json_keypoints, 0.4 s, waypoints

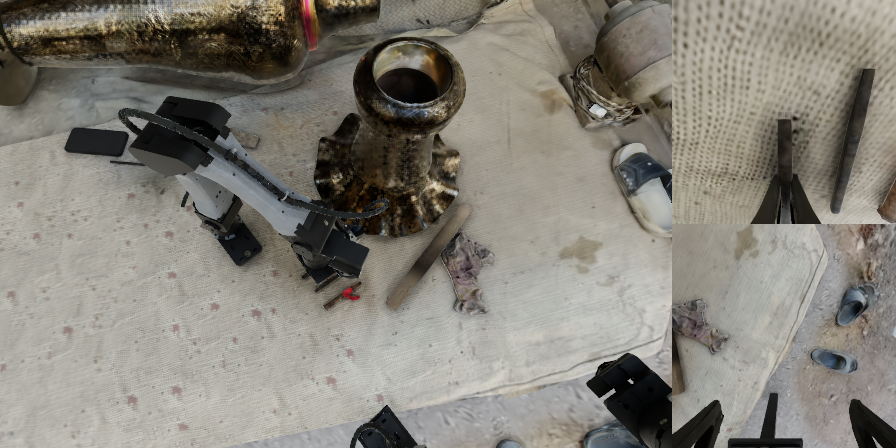R 282 -361 306, 44 -1 -90, 1 -100 1, 92. L 107 102 16, 0 0 -100, -6 -100 0, 9. Camera 2 -93 841, 23 28 -93, 78 -62 0
{"right": {"points": [229.4, -359.8, 413.7, 281.5, -304.5, 305.2, 282.5, -416.6, 306.5]}, "left": {"points": [107.2, 101.9, 135.9, 105.9, 87.9, 15.9, 107.7, 116.4, 15.9]}}

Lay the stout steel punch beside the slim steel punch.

{"right": {"points": [229.2, -359.8, 413.5, 281.4, -303.9, 305.2, 282.4, -416.9, 306.3]}, "left": {"points": [108.3, 103.0, 135.0, 107.7, 94.2, 14.9, 108.7, 114.2, 15.2]}}
